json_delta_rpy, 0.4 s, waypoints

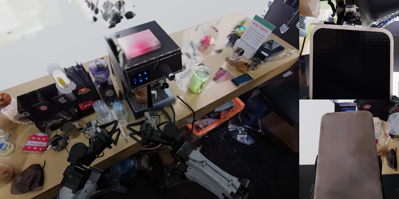R 156 27 307, 29 96 -1, -1 -1 -100, 92. L 182 85 309, 73 -69 -2, 2 0 100, 79. Camera -105 -42 959, 54 -4 -84, -9 -100 -1

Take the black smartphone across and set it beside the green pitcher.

{"right": {"position": {"x": -18.7, "y": 19.5, "z": 1.3}, "rotation": {"roll": 0.2, "pitch": -0.3, "yaw": -2.8}}, "left": {"position": {"x": 0.3, "y": -0.1, "z": -0.3}, "rotation": {"roll": 0.1, "pitch": -0.1, "yaw": 0.0}, "grip": 0.42}}
